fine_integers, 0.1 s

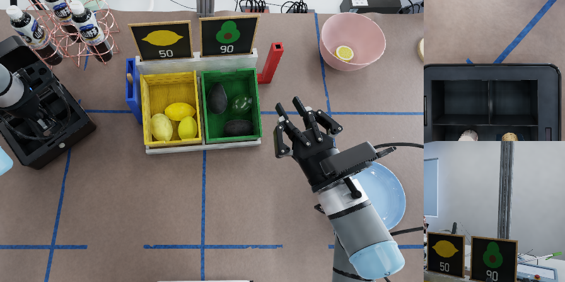R 473 -177 292, 93 36 -5, 37 -93 0, 36. L 528 423 83, 3 2 -100, -76 -65 -3, 18. Camera 229 -12 786, 33 -2 -95, -1 -100 2
47298,-17665,29168,-20724,-3954,-19711,3628,52834,42261,8309,-28244,13056,-252,1849

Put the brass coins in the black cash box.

47299,-17665,29181,-20699,-3949,-19732,3691,53008,42959,5295,-28212,13023,-244,1
